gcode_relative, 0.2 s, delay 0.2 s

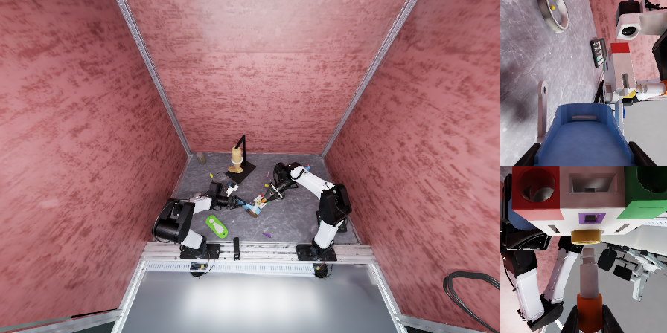R 210 -27 197, -48 76 -43, -68 -64 -37, 17. L 225 93 108, -1 -96 -28, -27 -27 93, 68. Camera -130 52 873, 64 0 -77, 1 -100 1

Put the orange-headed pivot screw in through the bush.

T1 G91 G1 X0.6 Y1.8 Z-4.4 A0.0 B0.0 C0.0 S0.0
T2 G91 G1 X0.0 Y0.0 Z0.0 A0.0 B0.0 C0.0 S27.1
